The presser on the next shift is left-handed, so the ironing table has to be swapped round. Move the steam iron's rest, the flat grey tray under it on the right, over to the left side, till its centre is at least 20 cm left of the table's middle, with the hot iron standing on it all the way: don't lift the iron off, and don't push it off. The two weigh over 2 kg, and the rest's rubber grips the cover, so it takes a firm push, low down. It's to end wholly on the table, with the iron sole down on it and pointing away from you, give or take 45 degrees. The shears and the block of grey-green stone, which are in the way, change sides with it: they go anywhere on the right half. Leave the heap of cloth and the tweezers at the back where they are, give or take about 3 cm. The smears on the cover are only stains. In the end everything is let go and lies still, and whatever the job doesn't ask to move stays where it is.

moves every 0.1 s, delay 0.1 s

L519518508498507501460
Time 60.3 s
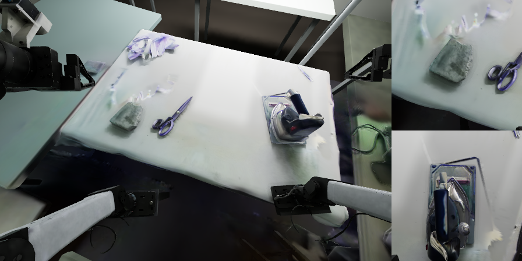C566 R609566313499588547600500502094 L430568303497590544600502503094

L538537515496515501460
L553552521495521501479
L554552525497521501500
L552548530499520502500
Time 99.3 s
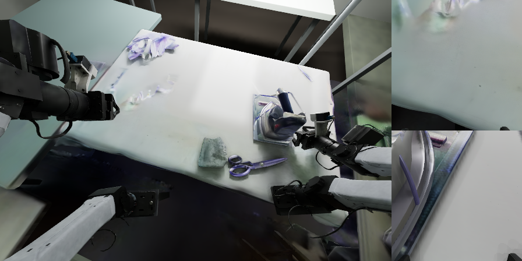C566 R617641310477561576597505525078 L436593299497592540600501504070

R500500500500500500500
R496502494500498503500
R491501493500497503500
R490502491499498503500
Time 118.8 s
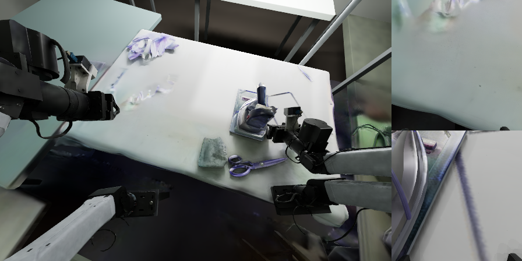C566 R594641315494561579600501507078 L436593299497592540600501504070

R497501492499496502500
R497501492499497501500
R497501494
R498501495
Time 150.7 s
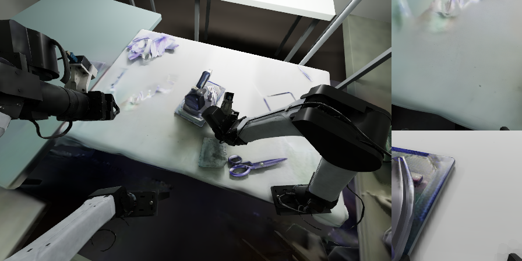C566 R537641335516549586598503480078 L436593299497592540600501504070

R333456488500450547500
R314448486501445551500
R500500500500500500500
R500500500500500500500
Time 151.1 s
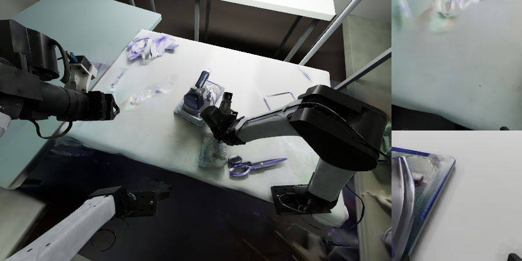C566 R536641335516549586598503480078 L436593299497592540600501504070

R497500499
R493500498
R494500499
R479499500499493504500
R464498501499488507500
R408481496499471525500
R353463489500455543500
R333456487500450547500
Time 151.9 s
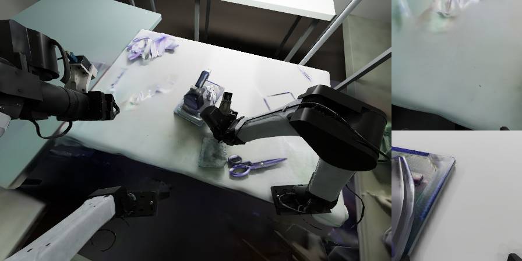C566 R536641335516549586598503480077 L436593299497592540600501504070

R315448485501445551500
R345463494500457540500
R500500500500500500500
R500500500500500500500
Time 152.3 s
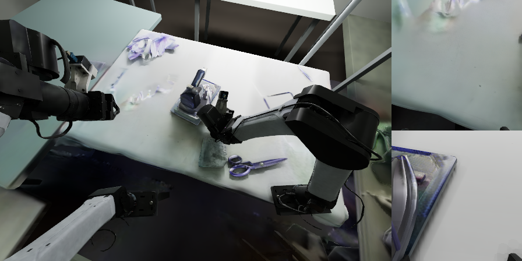C566 R532641337513549586598504483078 L436593299497592540600501504070

R497500499
R493501498500497502500
R499500496500497499500
R504498494499496496500
R507498500499496497500
R509497507500497498500
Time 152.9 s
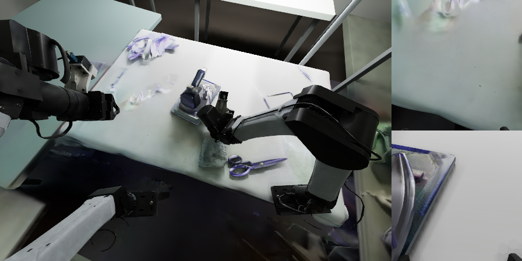C566 R532641336513549586599502484078 L436593299497592540600501504070

R507498512499497498500
R505499516499497499500
R496501511499496500500
R487503507499495500500
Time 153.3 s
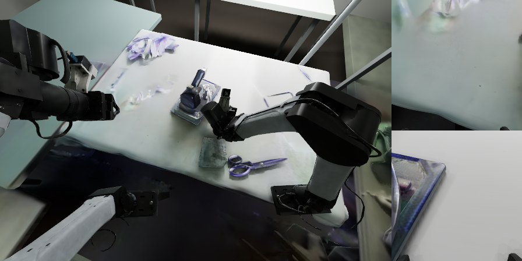C566 R536641340516548586598500482078 L436593299497592540600501504070

R469502500499491506500
R456500495498487511500
R404484484498469527500
R349466475499451543500
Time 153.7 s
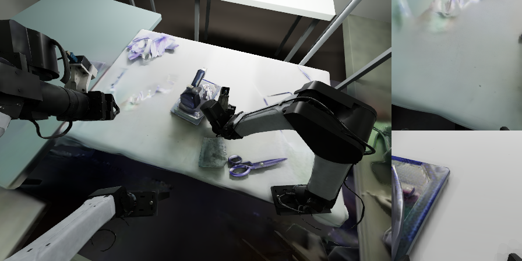C566 R535641342515548586599500483078 L436593299497592540600501504070

R329459472499446547500
R310452468499441550500
R339465480499453540500
R375480491498468529500
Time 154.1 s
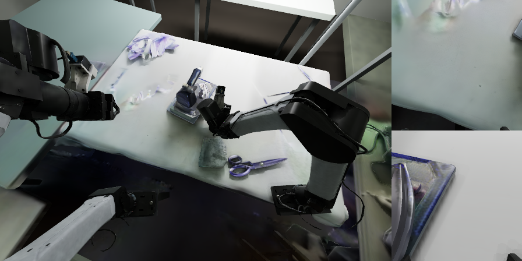C566 R528641343508549587599505488077 L436593299497592540600501504070

R419488496498480518500
R461496498498491509500
R500500500500500500500
R500500500500500500500
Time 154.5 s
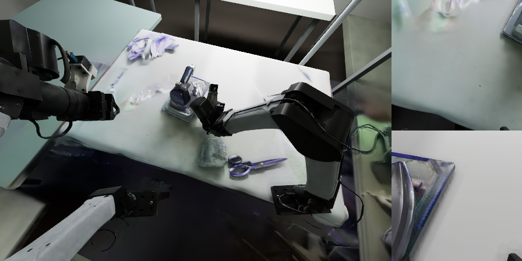C566 R522641345506549587599506490078 L436593299497592540600501504070

R498501499
R495500498
R480501497499493501500
R464502496498488502500
R409488481498469518500
R352473466497450534500
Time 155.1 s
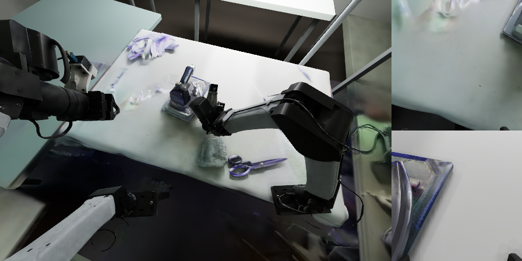C566 R522641345508549587599504489078 L436593299497592540600501504070

R331468460497444539500
R314461453497440543500
R500500500500500500500
R500500500500500500500
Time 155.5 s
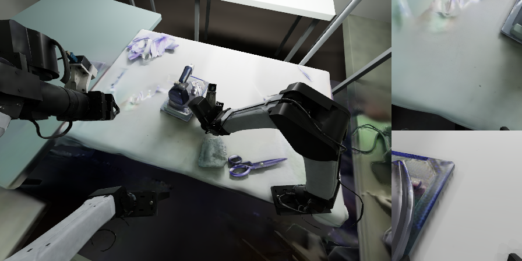C566 R521641345507549587599504490078 L436593299497592540600501504070

R496500498
R492500497500497501500
R494500498
R478501497499493503500
R462502495498488504500
R405487479497469520500
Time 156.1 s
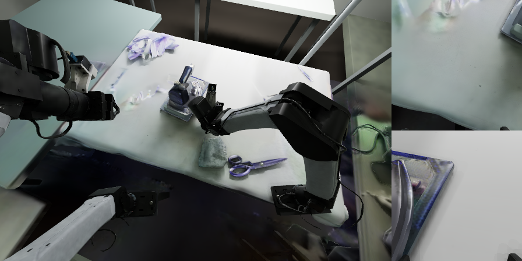C566 R521641345508549587599504489078 L436593299497592540600501504070

R349472463496449536500
R329467457496444541500
R311460450496439544500
R500500500500500500500
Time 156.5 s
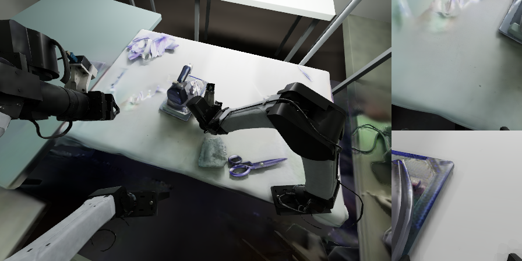C566 R519641346507549587599504490078 L436593299497592540600501504070

R500500500500500500500
R496500498
R492500497
R478501496499493503500
R462502495498487504500
R406488478497468520500
R349473461496449536500
R329467455495443540500
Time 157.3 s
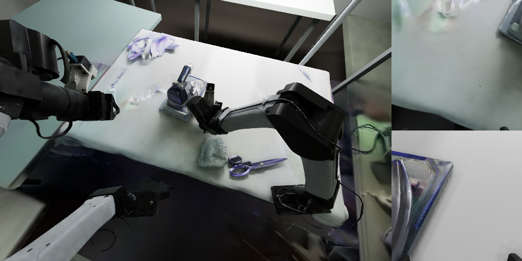C566 R519641346508549587599503489078 L436593299497592540600501504070

R311462448495439544500
R338474465496452534500
R368487480496465525500
R500500500500500500500
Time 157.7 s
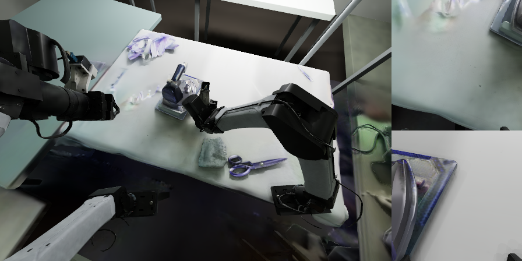C566 R513641347503549587600505494077 L436593299497592540600501504070

R500500500500500500500
R499502497500497503500
R494499496499496503500
R494500496498496503500
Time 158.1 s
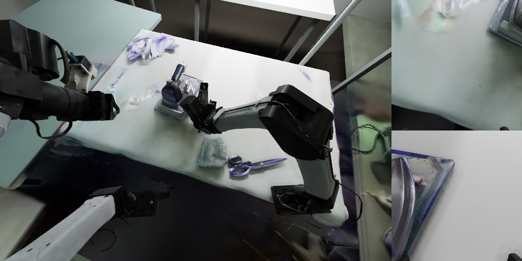C566 R513641347505548588600504492078 L436593299497592540600501504070

R479500493497490504500
R463501491495484505500
R407487470494465520500
R354473450493447535500
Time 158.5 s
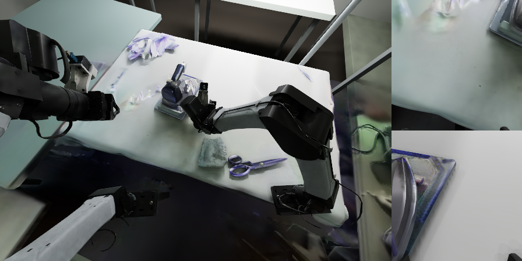C566 R512641347504548588600504493078 L436593299497592540600501504070

R335468442492442539500
R315462434492436543500
R339473453493449535500
R365485471494462526500
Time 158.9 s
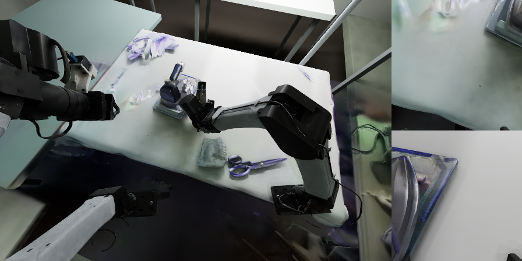C566 R509641348501549587600505496077 L436593299497592540600501504070

R500500500500500500500
R500500500500500500500
R497501498500497504500
R493500497500496504500
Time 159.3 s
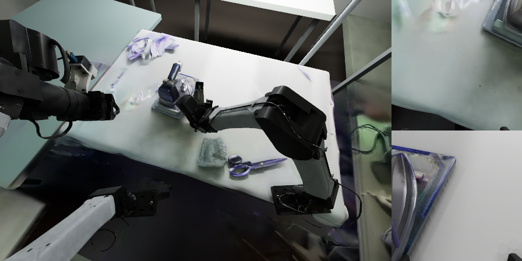C566 R508641348503549587600503495078 L436593299497592540600501504070

R493500497499496503500
R494500497499496503500
R478500494498491504500
R462501490497486506500
R408488468495468521500
R353474446493449536500
R334469438492443540500
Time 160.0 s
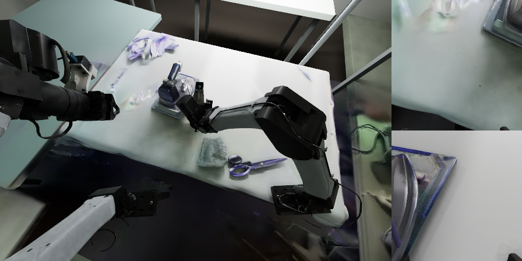C566 R508641348503548587600503495078 L436593299497592540600501504070

R315464430491438543500
R500500500500500500500
R500500500500500500500
R496500498
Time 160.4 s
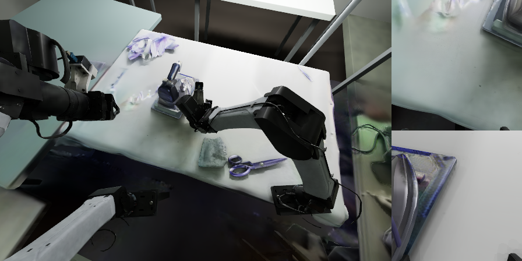C566 R508641348502548588600503495078 L436593299497592540600501504070

R493501496
R479501494498493502500
R463502491496487504500
R406490468494468519500
R351478445492449534500
R331474436492443539500
R313469428491438543500
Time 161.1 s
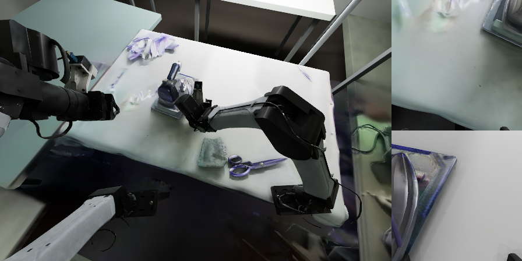C566 R507641348503550587600502496077 L436593299497592540600501504070

R338479449493451534500
R500500500500500500500
R500500500500500500500
R493499495500498502500
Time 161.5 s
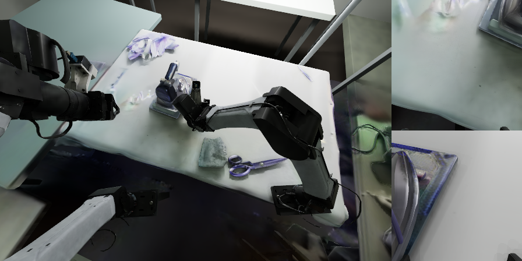C566 R505641348502550587600502497078 L436593299497592540600501504070

R489499493499497502500
R491500495499497502500
R475500491499492504500
R459501487498486506500
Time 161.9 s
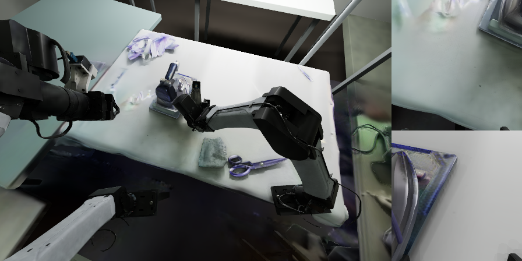C566 R505641348502550587600502497078 L436593299497592540600501504070

R404489463495467521500
R349477438493448536500
R329472429492442540500
R311467420492437543500
R500500500500500500500
R500500500500500500500
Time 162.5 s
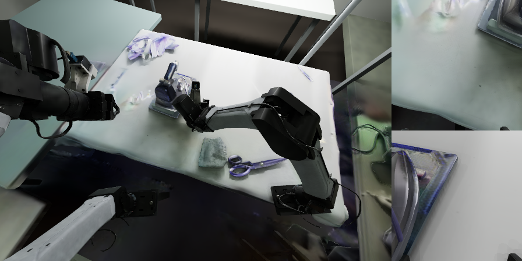C566 R504641348501549587600502497078 L436593299497592540600501504070

R496500498
R493501496
R479501493499493503500
R463501490498488504500
R407490465495468519500
R352479440493449534500
R332475432492443539500
R313471423491438543500
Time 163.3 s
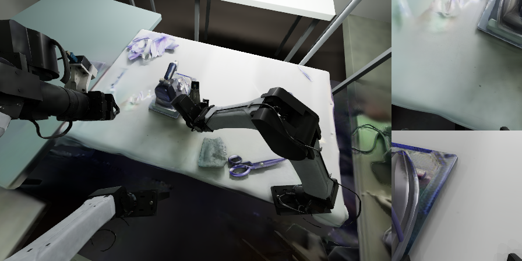C566 R503641348501550587600502498077 L436593299497592540600501504070

R339481444492451533500
R366490464493464524500
R500500500500500500500
R500500500500500500500
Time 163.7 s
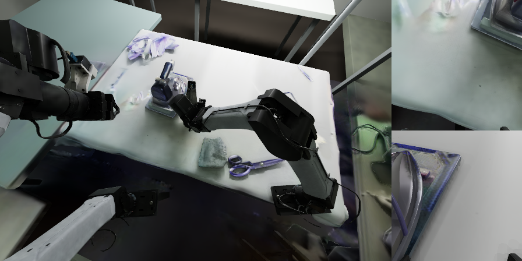C566 R499641348499549587600503499077 L436593299497592540600501504070

R497500494500497504500
R492498492499496502500
R493499493498497502500
R479500490496491503500
